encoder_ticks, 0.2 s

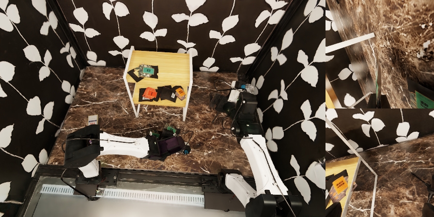R joints 1 58 46 -14 -12 18, 348 -259 258, 88 23 -42, 6 -93 -37, 94. L joints -75 98 56 -15 -42 51, 214 -41 105, 75 -22 -63, -57 28 -77, 3. Camera -117 -13 890, 52 2 -85, 6 -100 1
2063,2703,2571,1894,1907,2256,94,1200,3166,2690,1875,1569,2629,3

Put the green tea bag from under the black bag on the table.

2063,2703,2571,1894,1907,2256,94,1195,3242,2651,2001,1597,2597,0
